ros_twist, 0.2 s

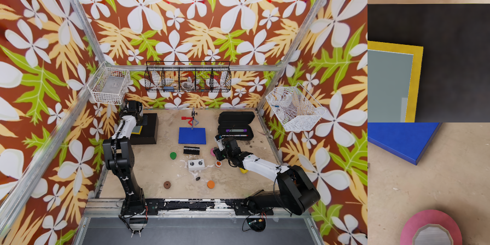R 314 -148 65, 60 29 -75, 44 -90 0, 46. L 494 352 142, 55 2 -83, 2 -100 -1, 0. Camera -125 60 896, 63 1 -78, 0 -100 -1

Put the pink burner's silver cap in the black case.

right_twist: {linear: {x: 0.026, y: 0.011, z: -0.028}, angular: {x: -0.01, y: 0.00, z: 0.01}}
right_gripper: {position: 0.046}
left_twist: {linear: {x: 0.000, y: 0.000, z: 0.000}, angular: {x: 0.00, y: 0.00, z: 0.00}}
left_gripper: {position: 0.000}
